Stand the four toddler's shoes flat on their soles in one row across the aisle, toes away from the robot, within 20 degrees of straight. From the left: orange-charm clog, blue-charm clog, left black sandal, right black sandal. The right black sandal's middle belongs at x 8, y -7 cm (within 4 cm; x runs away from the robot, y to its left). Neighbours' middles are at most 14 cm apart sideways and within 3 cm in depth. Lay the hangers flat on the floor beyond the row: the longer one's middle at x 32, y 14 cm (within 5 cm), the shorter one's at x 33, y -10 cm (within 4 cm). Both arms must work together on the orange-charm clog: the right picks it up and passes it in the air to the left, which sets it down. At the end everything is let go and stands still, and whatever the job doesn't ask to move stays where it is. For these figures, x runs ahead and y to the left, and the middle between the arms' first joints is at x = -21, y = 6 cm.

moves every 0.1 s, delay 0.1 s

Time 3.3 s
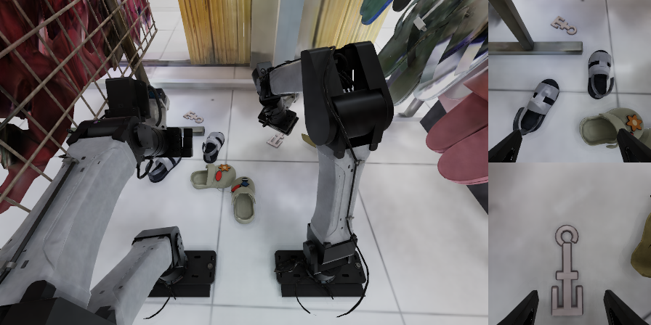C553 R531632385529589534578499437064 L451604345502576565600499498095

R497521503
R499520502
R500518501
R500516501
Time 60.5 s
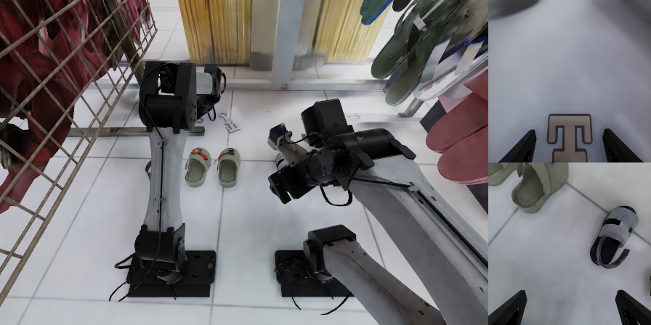C553 R523615321475589538584499555087 L444640416444572540559501581067

L501504499499500500460
L502504499499500499469
L503504499499501499483
L503504499499501499484
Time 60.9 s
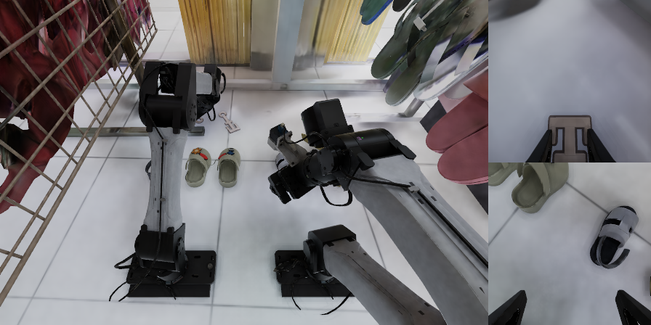C553 R523615321475589538584499555087 L444640416443572540559502581035

L503504499499501499484
L503504499
L502504499
L503504499
L503504499
L503489499
L503474499
L511451499499503499490
L519430500500506499490
L542431502501514500490
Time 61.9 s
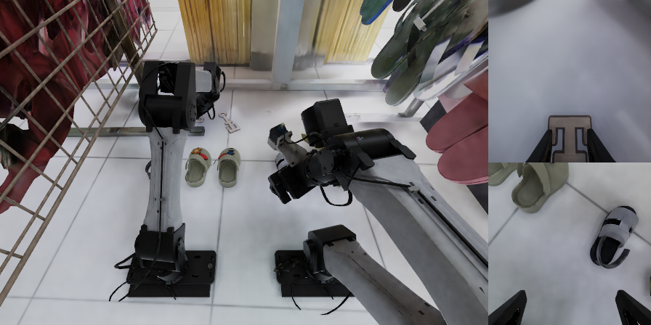C553 R523615321475589538584499555087 L445639416446575538560503580035

L565438503503522500490
L585448503504529500490
L592457503504532500490
L588463504505532500490
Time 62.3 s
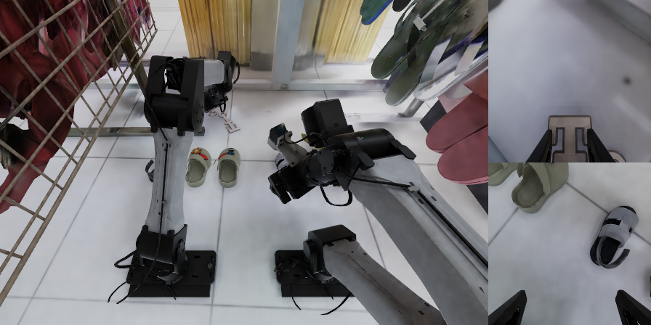C553 R523615321475589538584499555087 L464632416457578545576504565035

L582462506507531499490
L580460508508531499490
L582458510510531499490
L582457510510531499490
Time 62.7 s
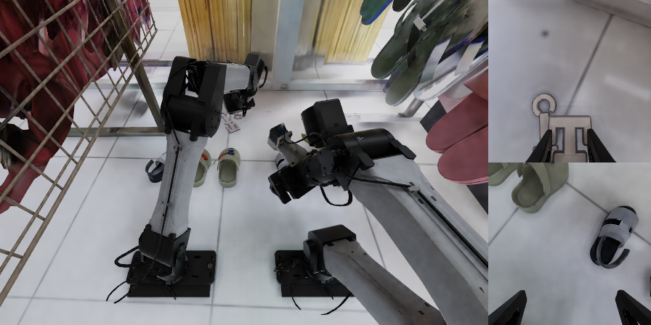C553 R523615321475589538584499555087 L490633415476581553593504536035

L582457512511530498490
L578461513511528498490
L573471511510527499490
L566477508508525500490
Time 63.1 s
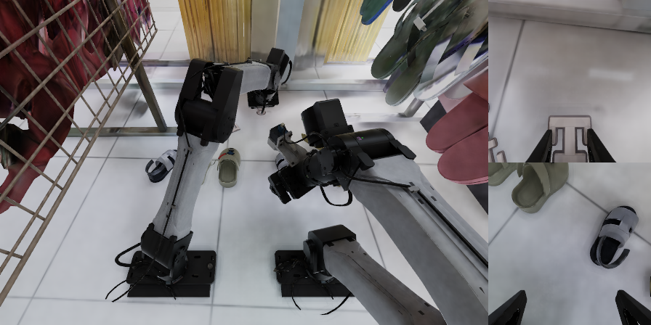C553 R523615321475589538584499555087 L515628416496579561600500506035

L563477507508524500490
L557479508508521499490
L552483506508518499490
L537494504507513499490
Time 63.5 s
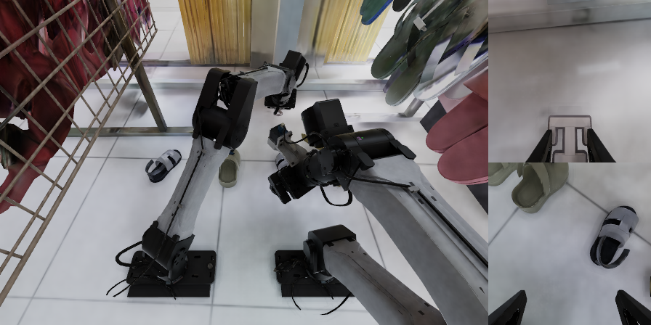C553 R523615321475589538584499555087 L533630417511578561598500483035

L525503504507508499490
L515504505507505499490
L510504507508502499490
L509500507508501498490
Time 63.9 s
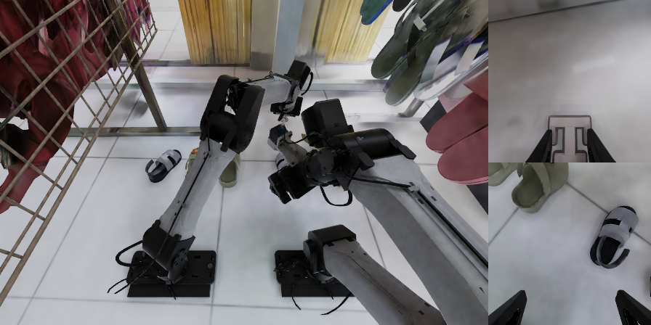C553 R523615321475589538584499555087 L539638416516579559596500474035

L509497508508500498490
L508495506507500498490
L506497504505500499490
L504497502504500500490
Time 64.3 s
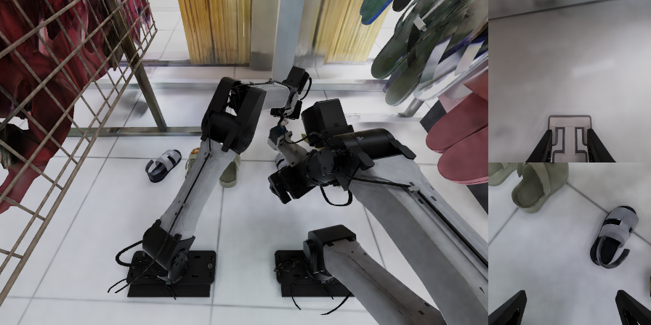C553 R523615321475589538584499555087 L540641418518576563596499473035

L503497500503500501490
L503497499
L502497499
L502497498
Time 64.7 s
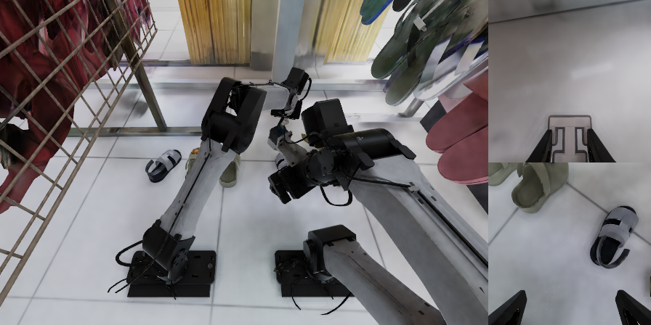C553 R523615321475589538584499555087 L540641419519575564596499473035

L502497498
L502497498
L502497498
L502497498
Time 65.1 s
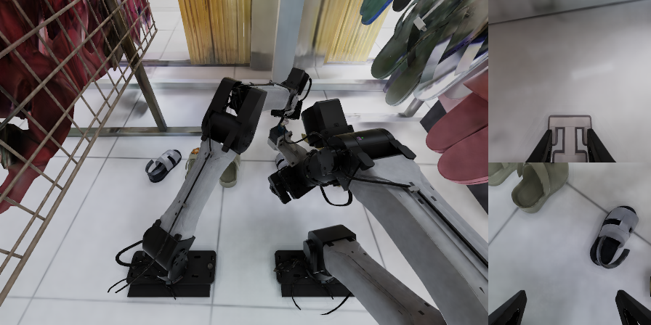C553 R523615321475589538584499555087 L540641419518574564596499473035

L502497498
L501497499
L501497499
L500497500
